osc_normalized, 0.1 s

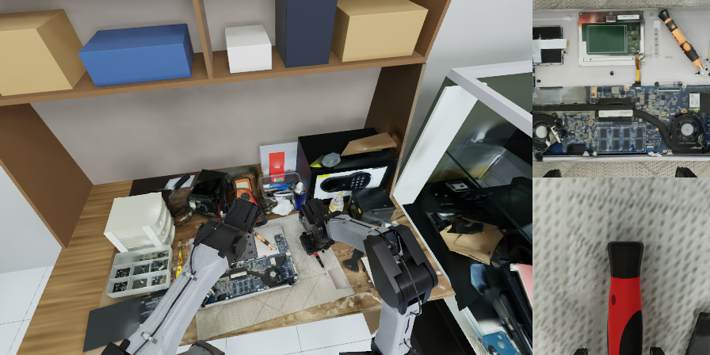R 358 -93 16, 24 9 -97, 35 -94 0, 36. L 258 153 203, 41 9 -91, 20 -98 -1, 64. Camera -91 56 866, 69 0 -73, -3 -100 -3

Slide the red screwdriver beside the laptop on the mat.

[0.006, 0.003, 0.002, 0.005, -0.008, -0.001, 1.00, 0.000, 0.000, 0.000, 0.000, 0.000, 0.000, -0.39]
